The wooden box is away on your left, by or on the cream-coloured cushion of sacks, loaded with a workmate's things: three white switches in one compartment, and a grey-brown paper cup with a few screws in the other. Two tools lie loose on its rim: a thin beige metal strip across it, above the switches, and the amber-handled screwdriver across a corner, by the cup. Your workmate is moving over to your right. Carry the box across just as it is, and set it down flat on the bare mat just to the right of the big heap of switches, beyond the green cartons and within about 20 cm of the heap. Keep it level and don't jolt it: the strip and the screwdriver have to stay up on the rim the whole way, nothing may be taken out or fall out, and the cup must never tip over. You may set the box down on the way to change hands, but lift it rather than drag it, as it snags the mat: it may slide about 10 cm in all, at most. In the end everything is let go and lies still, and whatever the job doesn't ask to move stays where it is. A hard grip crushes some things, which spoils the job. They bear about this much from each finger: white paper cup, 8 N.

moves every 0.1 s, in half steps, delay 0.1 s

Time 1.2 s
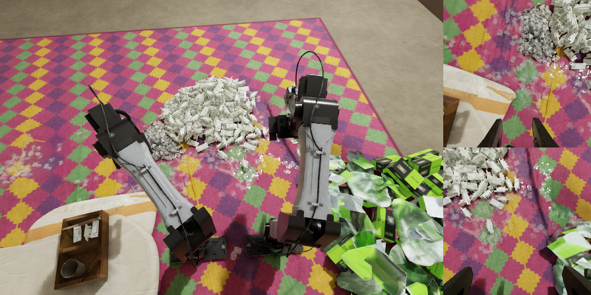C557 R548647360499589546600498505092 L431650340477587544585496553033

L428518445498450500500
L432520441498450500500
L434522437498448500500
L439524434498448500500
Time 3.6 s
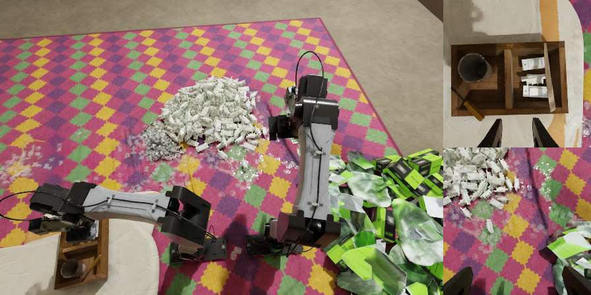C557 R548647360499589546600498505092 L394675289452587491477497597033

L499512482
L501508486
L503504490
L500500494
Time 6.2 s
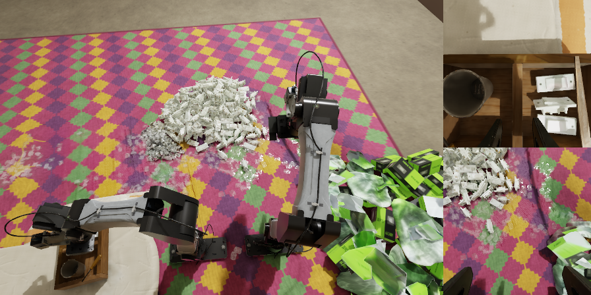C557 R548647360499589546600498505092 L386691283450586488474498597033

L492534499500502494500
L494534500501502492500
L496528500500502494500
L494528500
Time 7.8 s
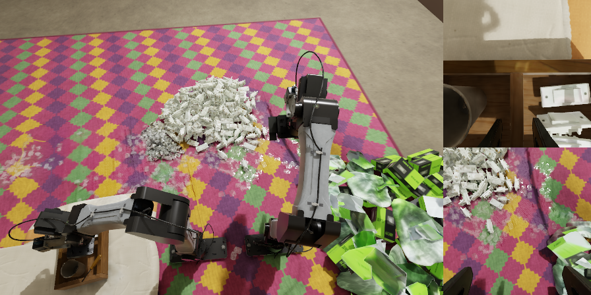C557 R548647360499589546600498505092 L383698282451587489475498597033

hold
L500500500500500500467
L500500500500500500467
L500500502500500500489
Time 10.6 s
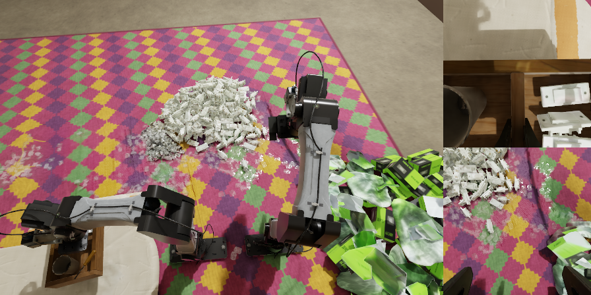C557 R548647360499589546600498505092 L384685283452587489474498597012

L500504500
L500504500
L500504500
L500504500
L500504500
hold
L507504513
L512504525
L527504548500510500490
L542504563502516498490
L553506568502520498490
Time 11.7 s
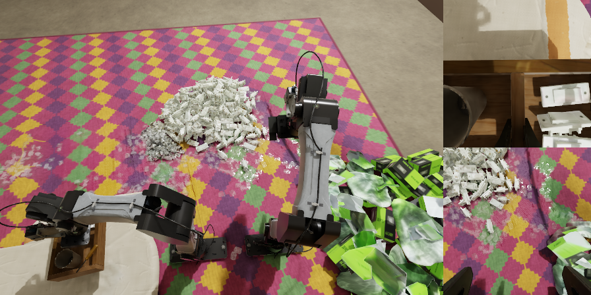C557 R548647360499589546600498505092 L385685289452587490478499598012

L561510566500522498490
L564514565500524496490
L566516563498526496490
L568518561498526496490
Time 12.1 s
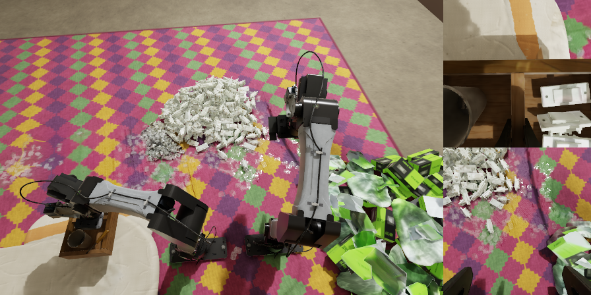C557 R548647360499589546600498505092 L393684302450587498493498600012

L568518559498526498490
L568518555498526496490
L571520551498524496490
L571520549498524496490
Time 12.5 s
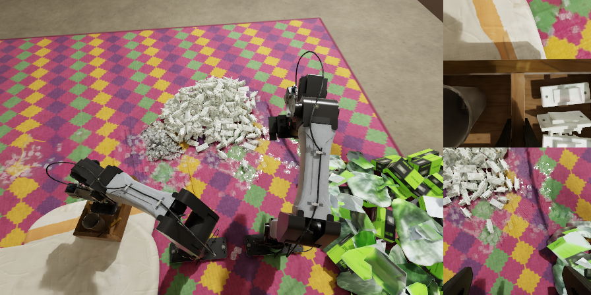C557 R548647360499589546600498505092 L402684314450587507510497599012

L573522547498524496490
L573522543496524496490
L575522541496524498490
L575522539496524498490
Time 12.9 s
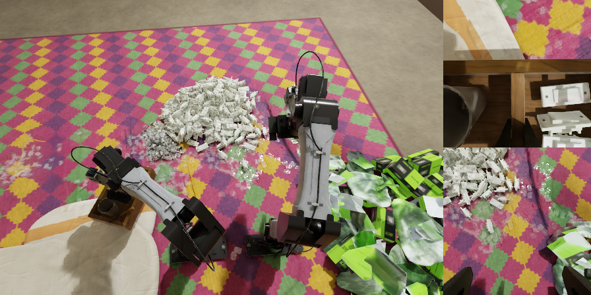C557 R548647360499589546600498505092 L413684325453586516527497596012

L576522535496524498490
L576524531494524498490
L576526529494522498490
L576526527494522498490
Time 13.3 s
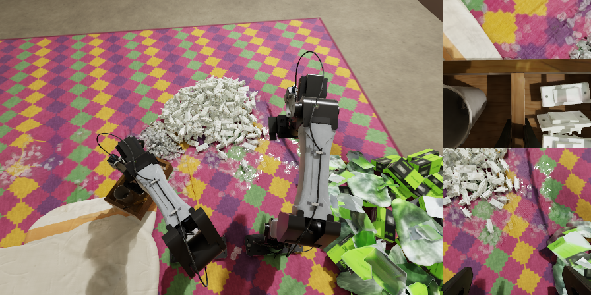C557 R548647360499589546600498505092 L426684335456586525544497590012

L577524523494522498490
L575524521494522498490
L575524517494522500490
L577526515494522500490
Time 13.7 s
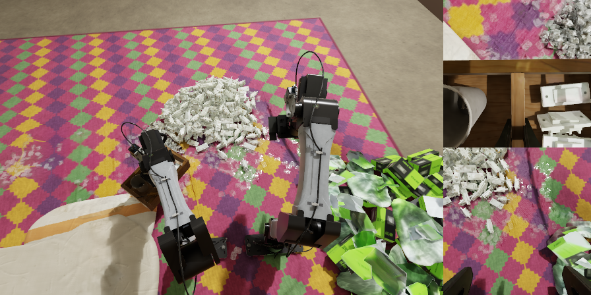C557 R548647360499589546600498505092 L439685343461586532558496581012

L575526513494522500490
L575530511494522502490
L574536509492522501490
L572540507492522501490
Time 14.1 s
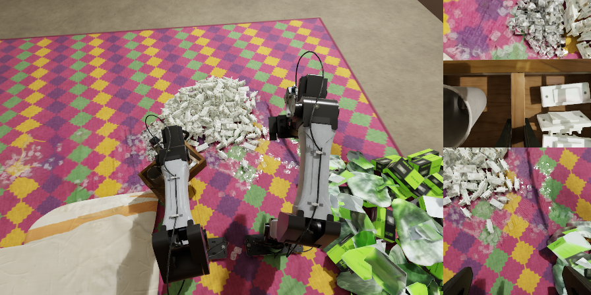C557 R548647360499589546600498505092 L454686349468586538571496570012

L562556504494520504490
L554574504492520503490
L548586497490520503490
L531594488488514505490
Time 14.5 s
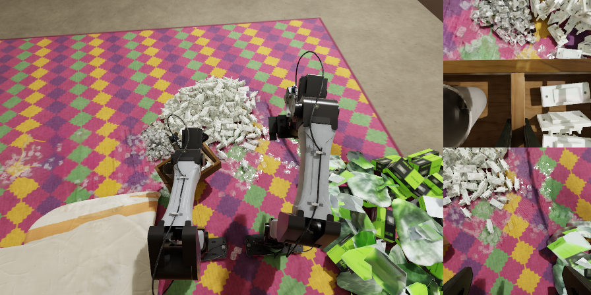C557 R548647360499589546600498505092 L466691353474585545581494558012

L515590485488508505490
L503584480488504505490
L497564480488500505490
L496556478488500505490
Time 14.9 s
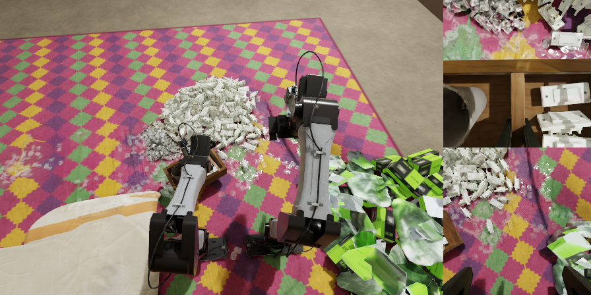C557 R548647360499589546600498505092 L471701354477586546585495553012

L493554479490498505490
L491554479490498505490
L492548477490498505490
L492546477490498505490
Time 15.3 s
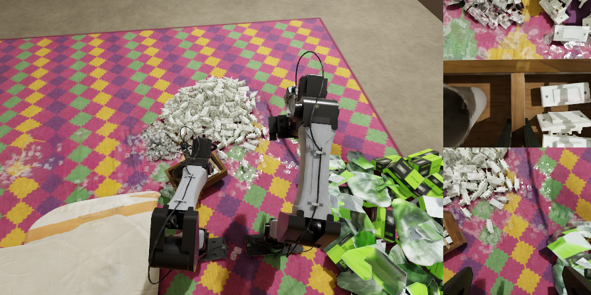C557 R548647360499589546600498505092 L471705354477586546585495553012

L491544479492498503490
L492548477490498503490
L492544475488498505490
L492544475488498505490
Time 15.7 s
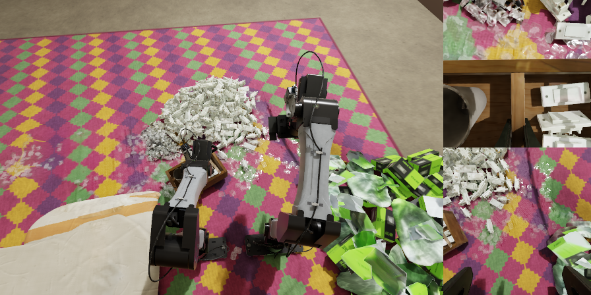C557 R548647360499589546600498505092 L471707354477586546585495553012

L492544477490498503490
L492540475492498503490
L492536473490498503490
L492532475490498503490
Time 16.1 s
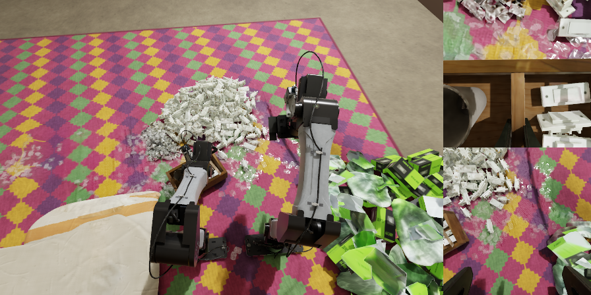C557 R548647360499589546600498505092 L471709354477586546585495553012

L492530477490498503490
L492530477490498503490
L492530477490498503490
L491524479492498503490
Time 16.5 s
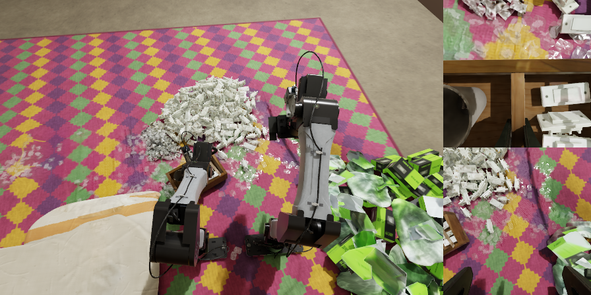C557 R548647360499589546600498505092 L471710354477586545585496553012

L493514487496498504490
L495510492
L497510492
L497510492
L497510492
L497510492
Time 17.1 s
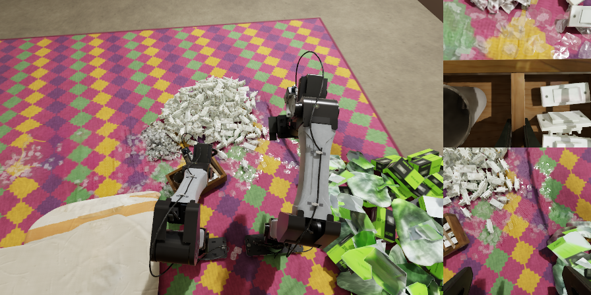C557 R548647360499589546600498505092 L470711353476587543585497553012

L497510492
L497510492
L497510492
L497510492
L497510492
L498504496498500500520
L500498500500500500520
L502494496498500500515
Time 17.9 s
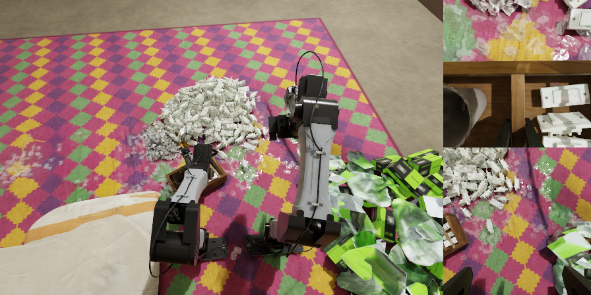C557 R548647360499589546600498505092 L470711353475586545584497554023

L506492494
R494502498500500500460 L512468507504504494500
R486504495500500500460 L517442521515506493500
R473510490500500500462 L519420519515504493500
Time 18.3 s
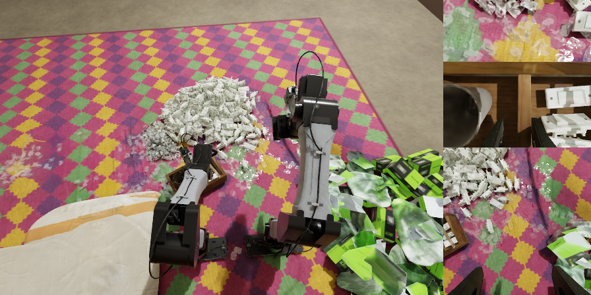C557 R548648360499589546600498506062 L469710353473585545584498555030

R461514485500498500479 L519412509509500493500
R446516476502496500490 L510418497504504494500
R434520471504494500500 L501422492504508496500
R430522469502494500500 L491426487502512498500
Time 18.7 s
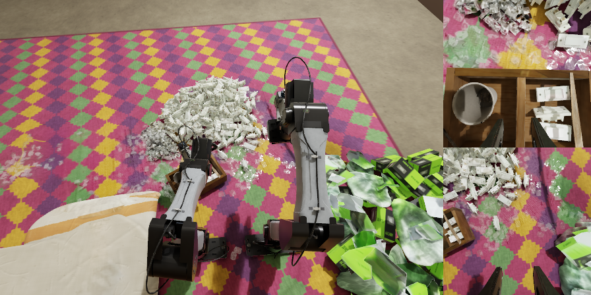C557 R540651358497589545599498511033 L469698352472584547583496556030

R430524471502494500500 L479434490500518498500
R432528473502494500500 L466444494498524498500
R434530473500494500500 L466450496496530498500
R436530473500496500500 L464454499498534498500
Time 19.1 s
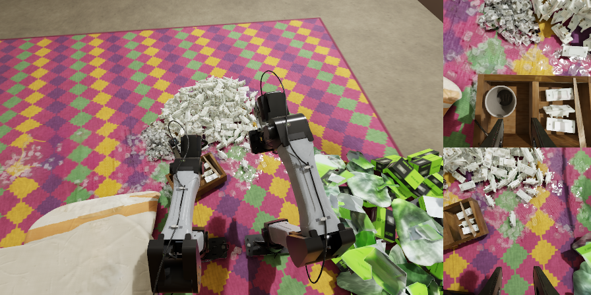C557 R526655353492589544598498521033 L462689349470583548583498555030

R433530477502496500500 L464454505500534496500
R433530477502496498500 L461454507502534496500
R435532477502496498500 L461456509504536496500
R437534480504496500500 L459462511504538494500
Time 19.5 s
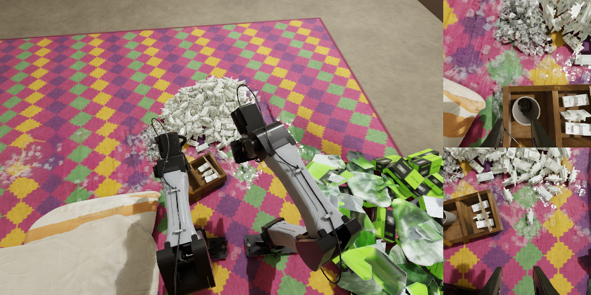C557 R512661349488590542595498530033 L450683348471582549586500551030

R437536482502496500500 L461466513504538494500
R437540482502494498500 L461468517506538494500
R435544485500494498500 L461468519508538495500
R437550488498492496500 L458466521510538497500
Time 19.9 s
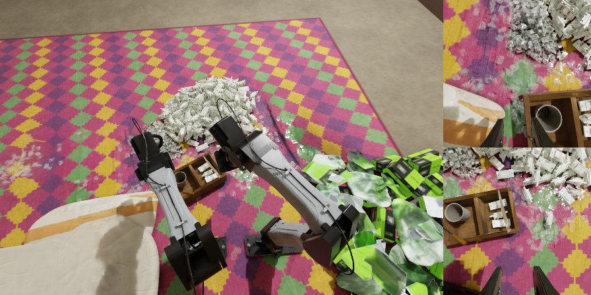C557 R500666345484589543593499538033 L438680347474582551589500546030

R437554490498492496500 L456466523512538497500
R436554492500492498500 L454466523512536497500
R439556490500490498500 L452466525514536497500
R444562494500490496500 L452466525514536497500
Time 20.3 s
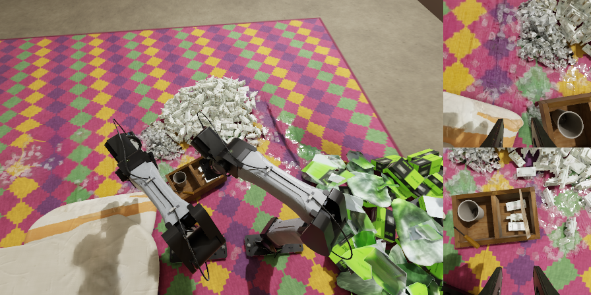C557 R487674343480589541589499545033 L426678347477581554592500539030

R452562499498490496500 L456468525514534497500
R462560501498492494500 L466470524514532497500
R468550500498492494500 L476472522514530497500
R480534497500494496500 L492474522512524497500
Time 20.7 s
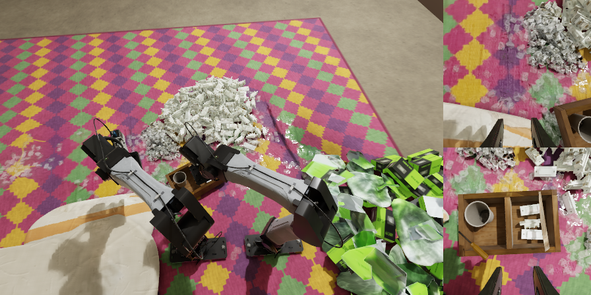C557 R479683343478589540587499550033 L416676348481580557595500532030

R486530499 L505478520512522497500
R490530503 L513480519512518495500
R490532503 L513482517510516495500
R494532502498496494500 L513482515511514493500
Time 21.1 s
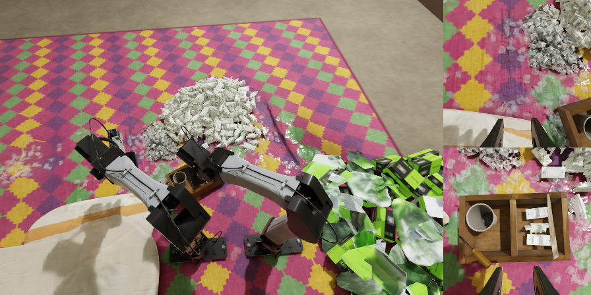C557 R476687344477589540586499551033 L414675349483579558596501528030

R494526502 L511482515511512493500
R494526502 L511484515510510495500
R494526502 L511490513508508497500
R494528502 L508494507504506496500
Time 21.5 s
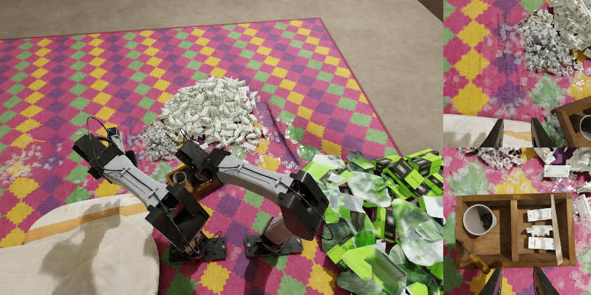C557 R475690345478589539586499551033 L415674350486578561597498524030

R496522500 L504496504
R500516498
R500512496
R500510496
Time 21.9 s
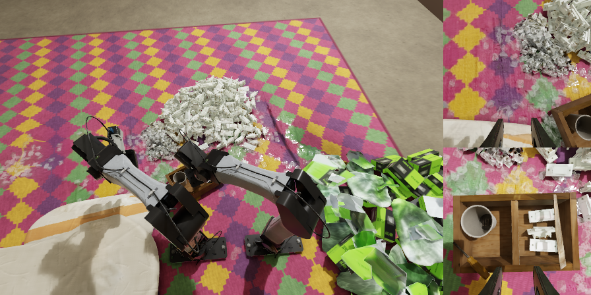C557 R474692345478589539586498551033 L416673351489577563598497521030

R500510496
R500510498
R500510498
R500506498
hold
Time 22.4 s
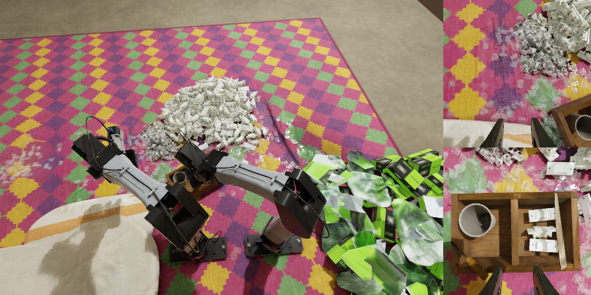C557 R474693345479590539585498552033 L416673351489577563598497521030

hold
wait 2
R498518504
R495536510498500498500
R493556518
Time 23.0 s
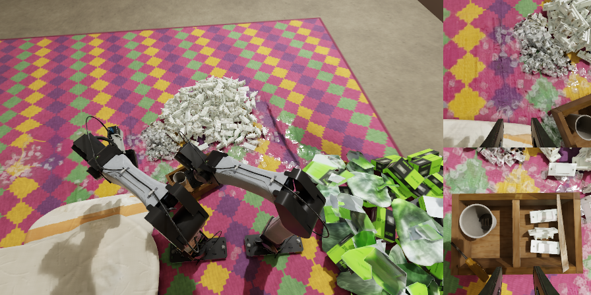C557 R473694345478589539585498553033 L416673351489577563598497521030

R490562523
R493550520
R497540518498500498500
R497530520
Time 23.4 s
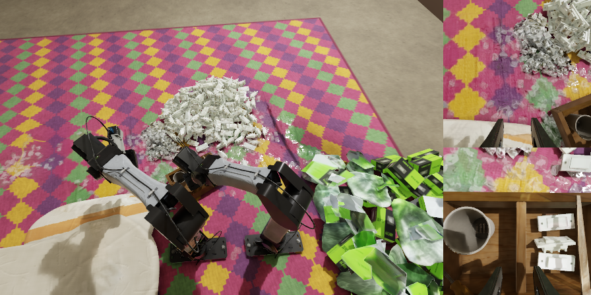C557 R470704347479590538584496554033 L416673351489577563598497521030

R501522518
R503522516
R503520516
R501520516
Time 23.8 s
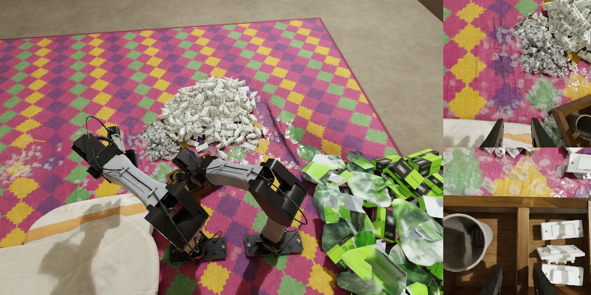C557 R469707349479590539584496555033 L416673351489577563598497522030

R503520514
R503512510
R503510510498502504500
R501512512
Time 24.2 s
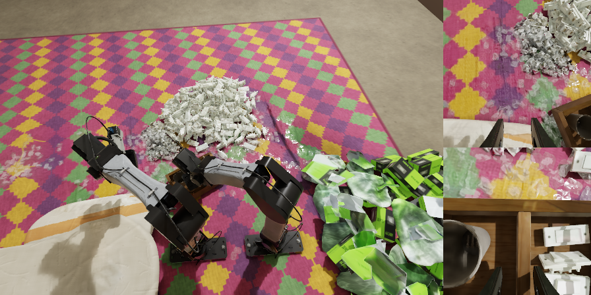C557 R468710351479590539584496555033 L416673351489577563598497522030

R501516514
R505514512
R505508508
R505502508
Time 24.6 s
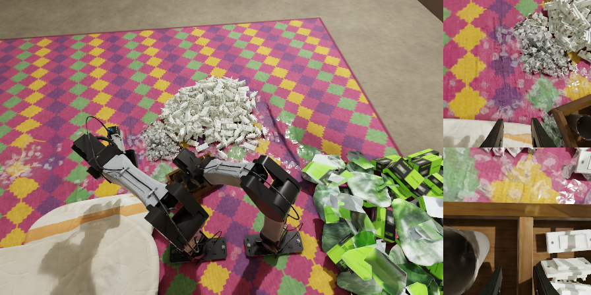C557 R468712352478590539584496555033 L416673351489577563598497522030

R505500508
R505500508
R505500508
R504500506
hold
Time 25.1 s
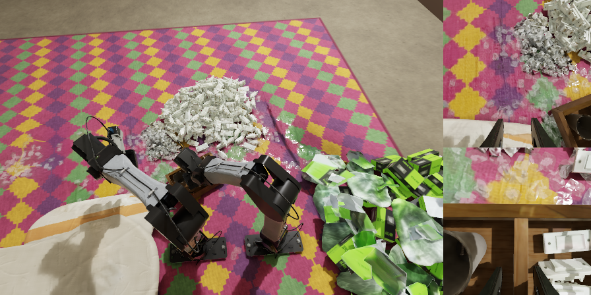C557 R468712352478590539584497554033 L416673351489577563598497522030

hold
hold
hold
R500498500500500500467
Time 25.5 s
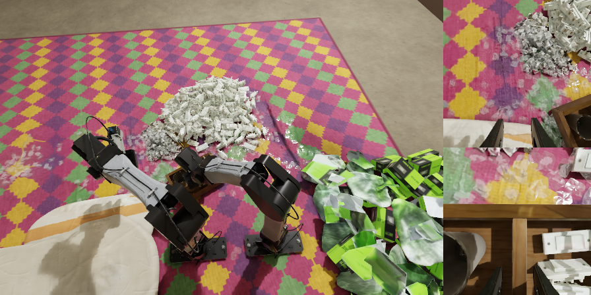C557 R468712352478590538584498554033 L416673351489577563598497522030

R498498500500500500467
R498498500500500500489
R498498500502500500489
R498498500502500500489
R494484506504500502490
R489470509506500506490
R489456509506500506490
R491440511506500506490
R495428512506500504490
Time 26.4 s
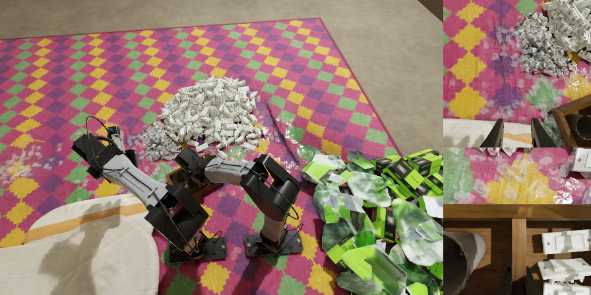C557 R469712352479590537584498554012 L416673351489577563598497522030

R499416514508500505490
R499412518510500507490
R496410522513500509490
R488414525515500513490
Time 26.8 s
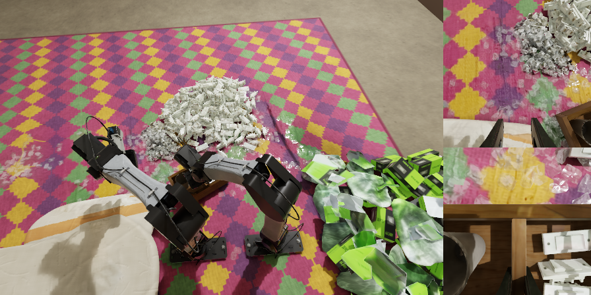C557 R472711350484594531584496554012 L416673351489577563598497522030

R482418529519500515490
R478420529519500517490
R478420529519500517490
R476420528519500519490
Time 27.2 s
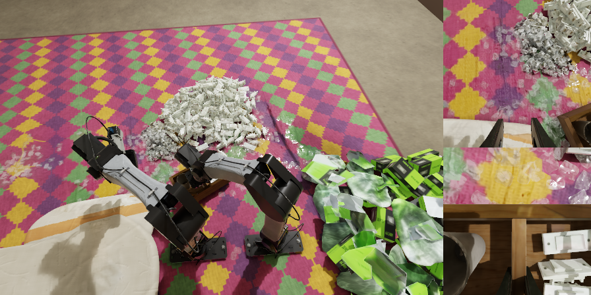C557 R473710350485594530584495555012 L416673351489577563598497522030

R476420528519502519490
R478426525517502517490
R485446519513502513490
R495474510508502505490
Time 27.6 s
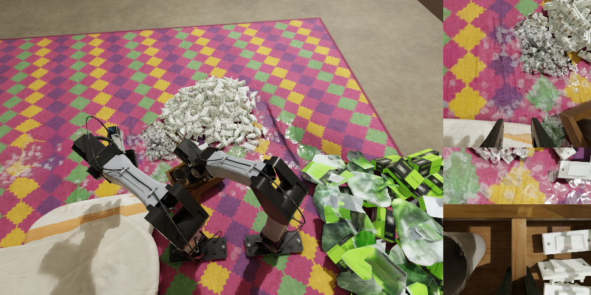C557 R470702352479591536584498555012 L416673351489577563598497522030

R504498504
R504504502
R502504502
R502504500
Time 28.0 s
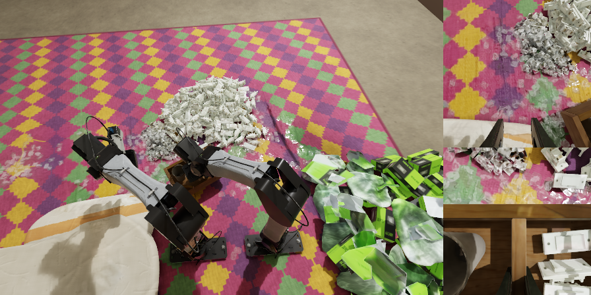C557 R470699353478590538584498554012 L416673351489577563598497522030

R500504500
R500504500
R500504500
R500504500
R500504500
R500504500
R506498504
R513490509
R529474522500502500490
R536454531500502502490
